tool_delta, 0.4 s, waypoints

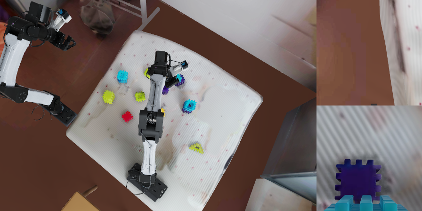R 87 1121 510, 49 83 25, 43 1 -90, 48. L -420 919 616, 29 87 39, 80 0 -60, 94. Camera 1234, 0 95 31, 100 0 0

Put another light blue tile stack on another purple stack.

R497490509497502500484 L500500500500500500501
